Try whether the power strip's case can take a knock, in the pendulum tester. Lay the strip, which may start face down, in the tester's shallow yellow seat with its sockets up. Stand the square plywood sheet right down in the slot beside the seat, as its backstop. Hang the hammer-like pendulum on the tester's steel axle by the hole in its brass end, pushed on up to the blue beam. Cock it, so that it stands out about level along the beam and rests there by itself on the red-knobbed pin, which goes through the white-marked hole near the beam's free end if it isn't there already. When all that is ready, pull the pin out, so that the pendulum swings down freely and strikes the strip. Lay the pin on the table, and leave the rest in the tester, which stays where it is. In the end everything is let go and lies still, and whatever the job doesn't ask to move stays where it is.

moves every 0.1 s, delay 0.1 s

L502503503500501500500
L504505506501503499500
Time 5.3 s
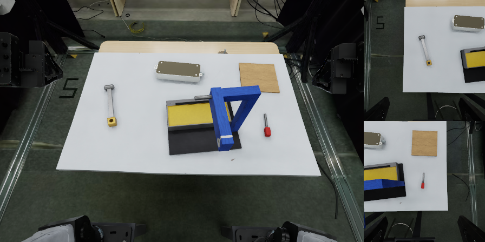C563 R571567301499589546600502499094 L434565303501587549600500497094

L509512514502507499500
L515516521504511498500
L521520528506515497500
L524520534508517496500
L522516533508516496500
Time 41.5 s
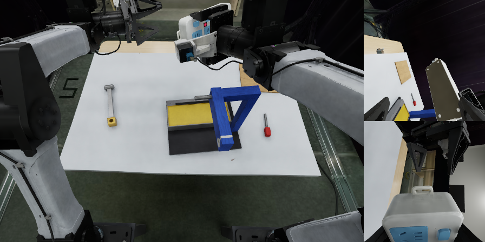C563 R507581353439536571488408536072 L483585371593512534524408468094

R495536500480507490490 L472516503515496512500
R494536497479508489490 L469520501516496513500
R494538495477509488490 L468523498517497515500
R491540495474510487490 L465526495519498518500
R490543492472511487490 L463528494520499520500
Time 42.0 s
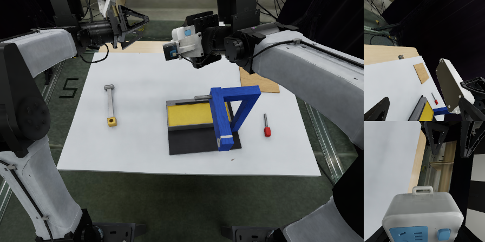C563 R502590356450556566481419555072 L472592371589519541539421453094

R492547485470512486490 L466529490520501521500
R494549479469512485490 L470530487520503521500
R496549472469512485490 L475530484519505522500
R497548467469513484490 L477529482519507522500
R498547459468513484490 L480528480518509522500
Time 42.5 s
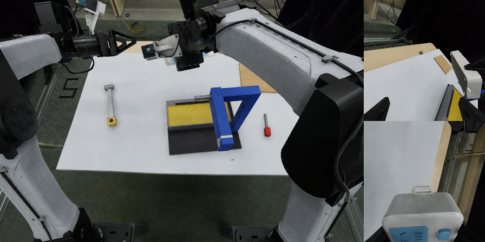C563 R495601355466578552478439576072 L459602367583530546555445437094

R498546454468513483490 L482527477518510521500
R501545446469512483490 L486526475516512520500
R505543441469512483490 L489525474515513519500
R511535449475510485490 L493518480511511514500
R516530449477509486490 L495518478511512513500
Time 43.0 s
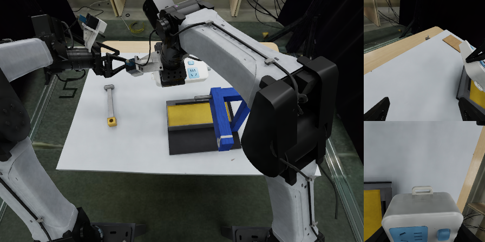C563 R488613344481593531481466592072 L453611360580541544556474421094

R519528447478508486490 L496518477510513512500
R519524454481506487490 L497514480508510509500
R522526452481505487490 L497513481506509508500
R526525454482504488490 L498511482505508507500
R528522457484504489490 L498509485504507506500
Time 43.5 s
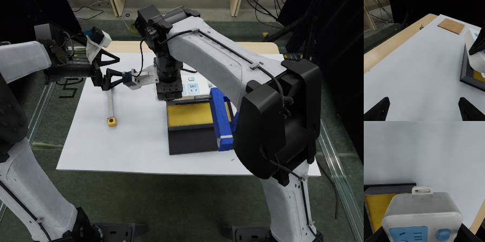C563 R489619334490598518485480597072 L453616354580546539547492412094

R528514462486503490490 L498507487503506505500
R525505468489503492490 L498507489502505503500
R524499472491503493490 L498506490500504502500
R523496474492503494490 L498505491
R522497477492503494490 L498504492
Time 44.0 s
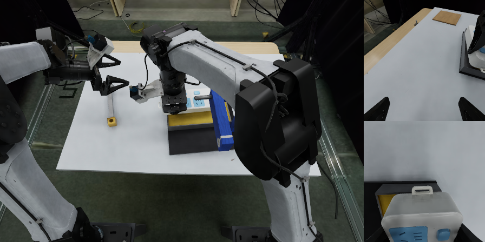C563 R493627328496599510486490599072 L453617351579549536541501409094

R522499479492503494490 L498503493
R524501480491503494490 L498503494498500499500
R524502480491503493490 L499503494
R524502480491503493490 L499502495
R521501479491503493490 L498501497
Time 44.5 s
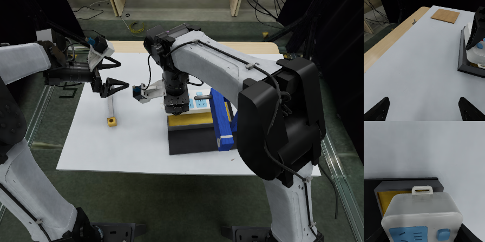C563 R495627328496599509488490599072 L453618350579550535540502408094

R520502479491502494490 L498501497
R520502478491502494490 L498501497
R520502478491502493490 L498501498
R519501478491502493490 L498501498
R518501478491502493490 L498501498
R518501477491502494490 L498501498
R518501477491502494490 L498501498
R518501477491501494490 L498501498
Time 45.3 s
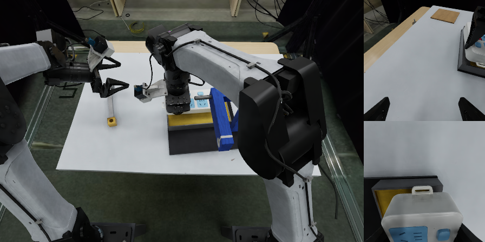C563 R495628328496600509489490599072 L453618350579550536540502408094

R518501478491501493490 L499501498
R518500478491501493490 L500501498
R518500478491502493490 L501501498
R518500478491501494490 L501501498
R518500478491501494490 L501501498
R518500478491501494490 L501501498
R518500478491501493490 L501501498
R518500478491501493490 L501501498
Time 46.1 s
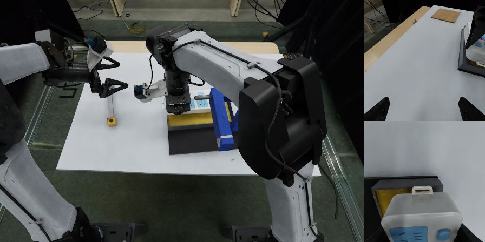C563 R496628328496600509489491599072 L452618350579550536540502409094

R517500478491501494490
R516500479492501494490
R516500479492501494490
R516500480492501494490
R516499480492501494490
R516499480492501494490
R515499480492501494490
R515499480492501494490
R515499480492501494490
R515499481492501495490
R515499481493501495490
R514499482493501495490
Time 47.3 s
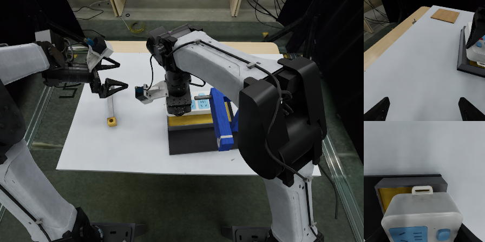C563 R496628327498600507489493599072 L452618349579550535540501409094

R513498483494501495490
R512497484494501496490
R512497484494501496490
R512497485494501496490
R512497485494501496490
R512497485494501496490
R512497484494501496490
R512497484494501496490
R510497486495501496490
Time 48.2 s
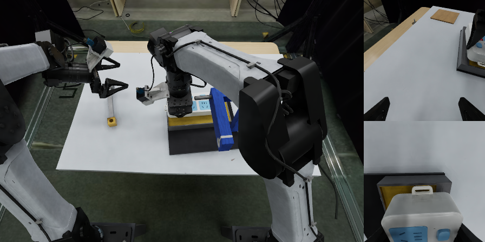C563 R497629326499600506489494599072 L452618349579550535540501408094

R509497487496501497490
R509496488496501497490
R509497488496501497490
R508496489496501497490
R508496489496501497490
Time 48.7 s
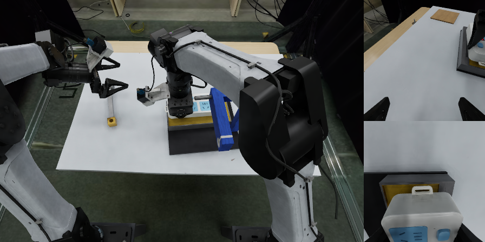C563 R498629326499600505490495599072 L452618349579550535540501408094

R508496489496501497490
R508496489496500497490
R508496489496500497490
R507496491497500497490
R506496492498500498490
R505496493
R505496493
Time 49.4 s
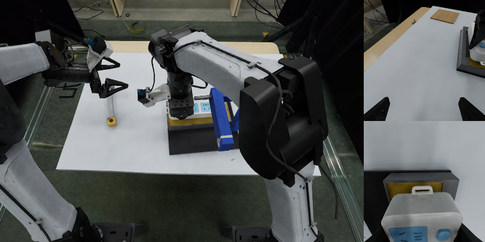C563 R499629325500600503490497599072 L452618349579550535540501408094

R505498493
R505499493498500498490
R505499493498500498490
R505499493498500498490
R505499493498500498490
R505499493498500498490
R505499494
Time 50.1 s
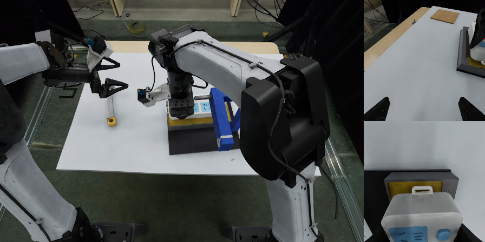C563 R499628324500600503490497599072 L452618349579550535540501408094

R504499495
R503499497
R502500498
R502500498
R501500498
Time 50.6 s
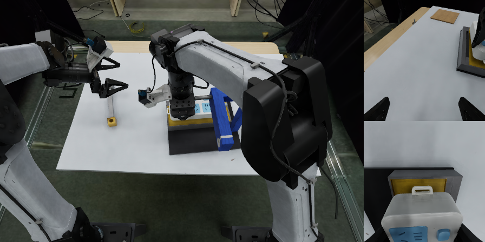C563 R500628323501600502490498599072 L452618349579550535540501408094

R502503499499503499490
R504505500498507499490
R504505500498506499490
R504507499498504499490
R503508499498502499490
R502509498497501498490
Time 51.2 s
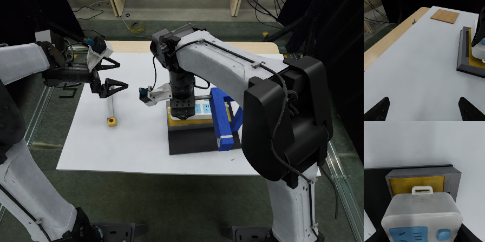C563 R500628324502600502494498600072 L452618349579550535540501408094

R501509498
R501509499
R501509499
R501509499
R501509499
R501509499
R501509499
R501509499
R501509499
R500507500
R500504500
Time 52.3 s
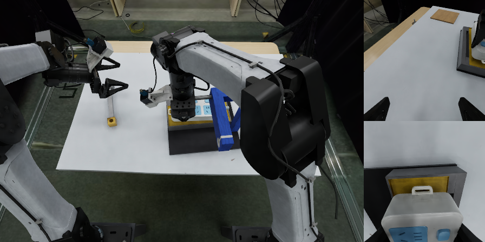C563 R501630323503600500495500600072 L452618349579550535540501408094

hold
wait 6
R499500502501498501490
R498499503501497501490
R499502502500497500490
R499504502
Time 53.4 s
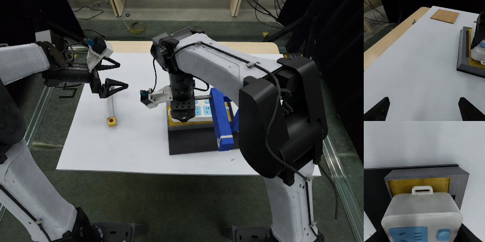C563 R501630323503600500495500600072 L452618349579550535540501408094

R500507501499497500490
R500508500498497499490
R500509499498497499490
R500509499498498499490
R500500500500500500490
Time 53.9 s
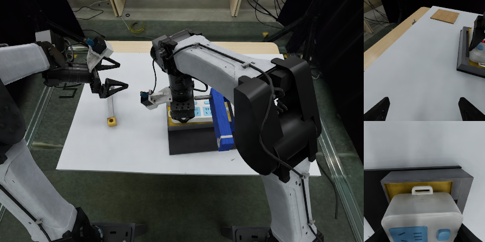C563 R501632323504600498494502600072 L452618349579550535540501408094

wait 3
R500502500
R500504500499500499490
R500504499499500499524
R500504499499500500524
R500504500500500500521
R500504499
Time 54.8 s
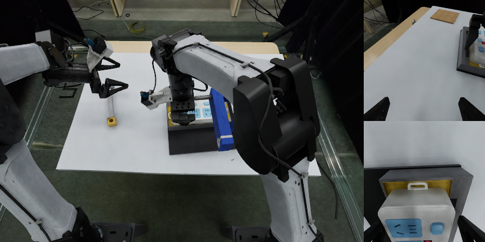C563 R501632323505600499495502600094 L452618349579550535540501408094

R499504499
R499504499
R499504498
R499504498
R499504498
R499504498
R499504498
R499504498
R499504498
R499503498
R499501499
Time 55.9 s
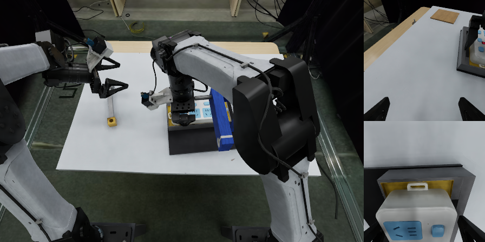C563 R501633323506600499495502600094 L452618349579550535540501408094

hold
R499501499
R499501499
R499501498
R499501499
R499501498
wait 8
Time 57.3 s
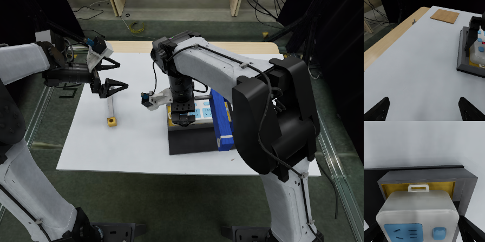C563 R501633323505600498495502600094 L452618349579550535540501408094

R498497500
R497495501502500500500
R494488501506499500500
R491482502509499501500
R487473503515501502500
R482463506521503503500
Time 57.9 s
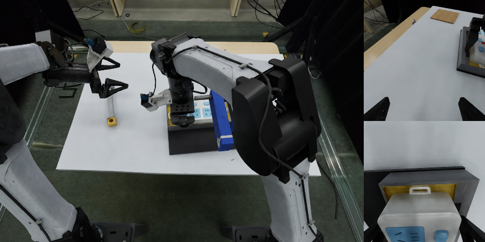C563 R500633322505600500495500600094 L452618349579550535540501408094

R483458513524509504500
R484460521525514505500
R490467529522519506495
R495473533520523507495
R498476538516525508493
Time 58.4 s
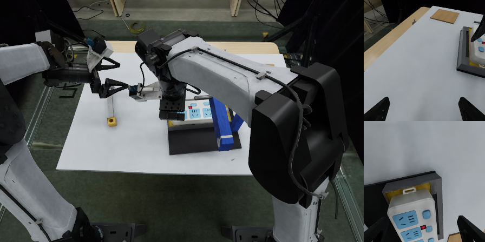C563 R495623325501598521507479598091 L452618349579550535540501408094

R499474542515526510495
R499475546514527511493
R504484545511528510500
R510495540509528510494
R513498536508527510500
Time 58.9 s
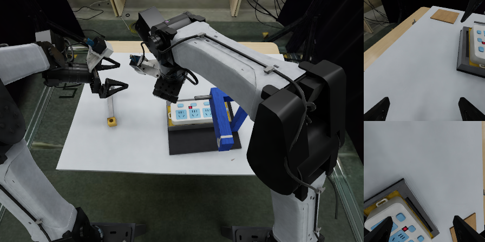C563 R494616338498594534539470587081 L452618349579550535540501408094

R516498533509527511494
R518498533509527511500
R519501532508527512494
R521504529507527512500
R522505528506527512494
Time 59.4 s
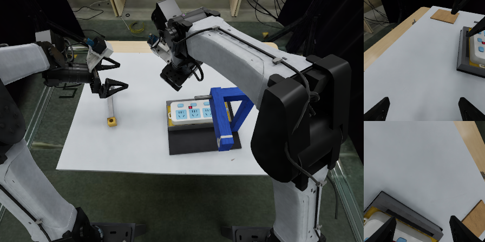C563 R501616347498592540568472568071 L452618349579550535540501408094

R521505528505527513495
R520503529506527514493
R520505528505526514500
R519506528505526514494
R519507527505526514500
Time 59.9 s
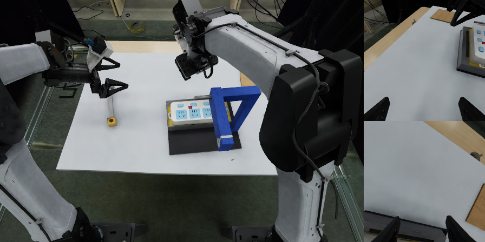C563 R511617355498590543590483541061 L452618349579550535540501408094

R520507526505526514495
R520506526505526515500
R521505525505526515500
R522507523505526515500
R523509521504526514500
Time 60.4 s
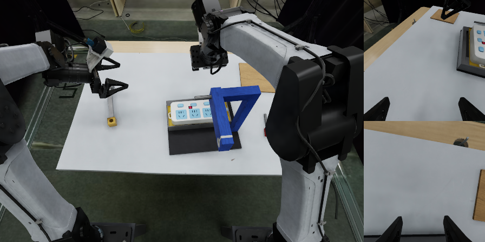C563 R520619362497589546599498510056 L452618349579550535540501408094

R523509520503525514500
R523510520503525514495
R524509520503526514495
R524508520503526514500
R524508520503526514500
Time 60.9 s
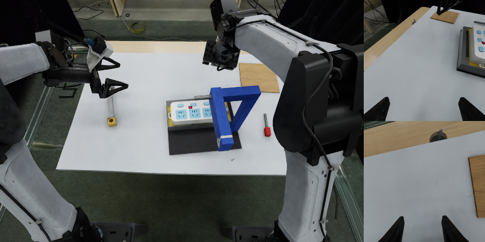C563 R530623366497589546597515479051 L452618349579550535540501408094

R524507520503526514500
R524505522504526514500
R524502523505526514500
R524500525506526514500
R524500525506525514494
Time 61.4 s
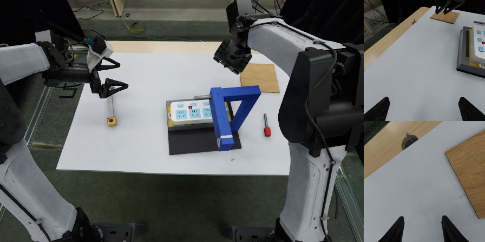C563 R540628369497589545581528449051 L452618349579550535540501408094

R523501524505525514494
R520504522505526514500
R516506520504525513500
R510503517504519509500
R506503516505518509500
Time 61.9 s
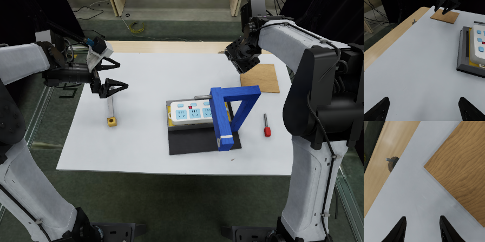C563 R548631373496589545556539428045 L452618349579550535540501408094

R505503515505518508500
R505503514505517508500
R506508512504518508500
R506511510503519508500
R506512508502517507500
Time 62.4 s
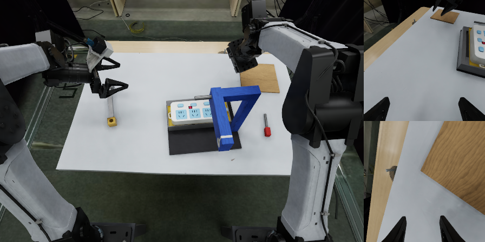C563 R548632375495588548536546419045 L452618349579550535540501408094

R505512507502518508500
R505511507502519508500
R505509507502517507500
R505507507502514506500
R505506507502511504500
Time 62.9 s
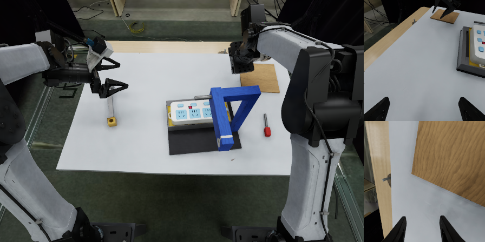C563 R548634375495587548514548414045 L452618349579550535540501408094

R506506506501508502500
R506506506501506500500
R506506506501504499500
R506505506502503499500
R506503506502502498500
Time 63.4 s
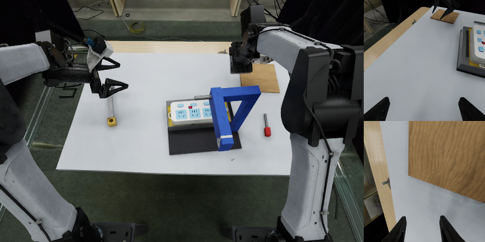C563 R548635375495587548506548413045 L452618349579550535540501408094

R506503506502502498500
R506503506502502498500
R506503506502502498500
R506503506502501498500
R506503506502501498500
R506503506502501498500
R506503506502501498500
R505503506502501498500
R505503506502501498500
R505503506502501498500
R506503506502501498500
R506503506502501498500
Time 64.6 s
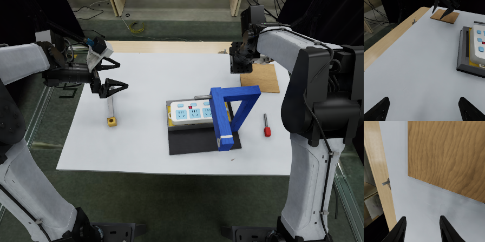C563 R548635375495587548505549413045 L452618349579550535540501408094

R505503505501501498500
R505504504
R504504504
R504503504
R504502504501501498500
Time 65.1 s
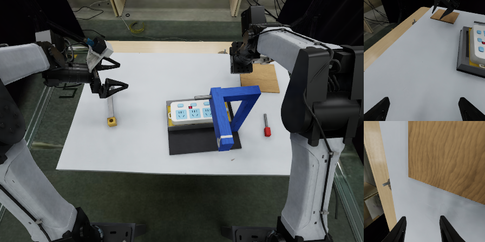C563 R548635376495587549505549413045 L452618349579550535540501408094

R504502504
R504502504
R504502505501501498500
R504502505501501498500
R504501505502501498500
R504499505502501498500
R504498505502501498500
R504498504502501498500
R504498504502501498500
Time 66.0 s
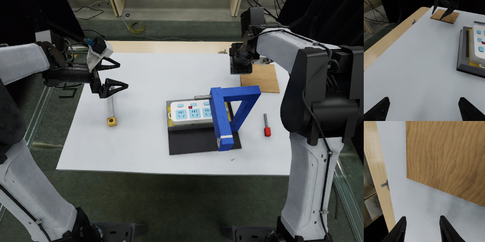C563 R548636376495587548505549413045 L452618349579550535540501408094

R504501504
R504504503500501498500
R504505502
R504508501
R504508501
R504507501
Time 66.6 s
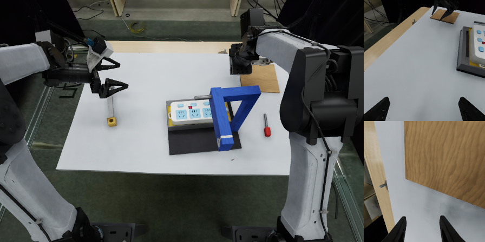C563 R548637376495587548505548413045 L452618349579550535540501408094

R504509500499501498500
R504511500498501497500
R504510501499501497500
R504510500499501497500
R504508501499501498500
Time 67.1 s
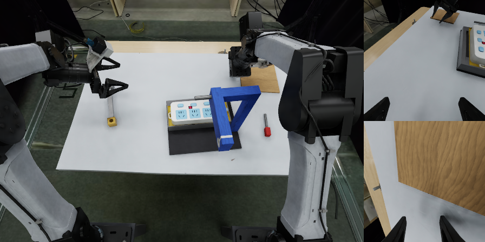C563 R548640375495588547505547412045 L452618349579550535540501408094

R504506501
R504509501
R504509501499501498500
R504509501
R504512500498501497500
R504515499497501497500
R500500500500500500500
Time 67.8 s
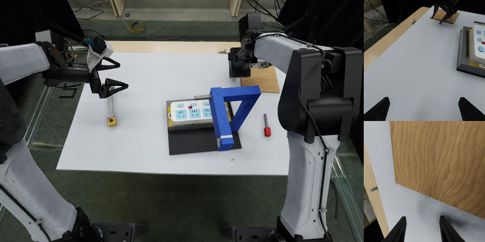C563 R548641375495589546505546412045 L452618349579550535540501408094

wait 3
R501501499
R501501499
R505502499
R509502499500502500500
R514502500499503500500
R520502499499504499500
R525502499499505499500
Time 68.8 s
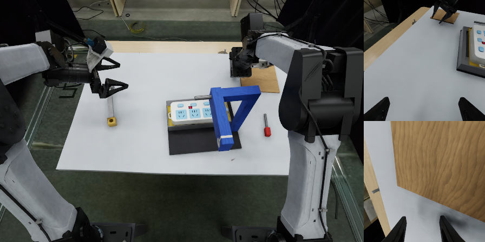C563 R550641376495588547504547412045 L452618349579550535540501408094

R528502499499506499500
R531502498499506499500
R533502498499507499500
R536502497499507498500
R538502496499508498500
